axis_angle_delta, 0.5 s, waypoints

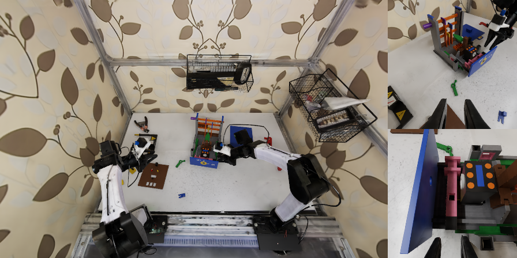R 308 -63 93, 11 69 -72, 99 -16 0, 21. L 246 266 241, 56 -71 -43, -78 -62 1, 23. Camera -127 70 889, 63 1 -78, 1 -100 -1

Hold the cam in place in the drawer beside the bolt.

right position: -0.6 -5.6 6.0; rotation: 0.53 -0.11 -0.84 11.3; gripper: 2.1
left position: 2.0 -1.9 -5.3; rotation: 0.36 0.93 0.07 19.8; gripper: 2.3
